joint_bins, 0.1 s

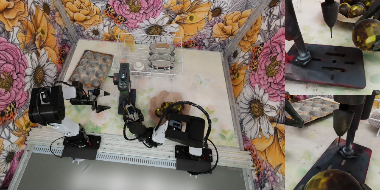R joints 81 109 33 56 47 12, 186 70 79, 82 52 -23, 54 -84 6, 57. L joints 14 91 32 -34 73 93, 227 197 83, 21 -93 -30, -97 -22 0, 83. Camera -133 -23 895, 46 3 -89, 10 -99 2

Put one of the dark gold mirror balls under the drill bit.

127 131 129 131 126 128 149 128 128 128 128 128 128 227
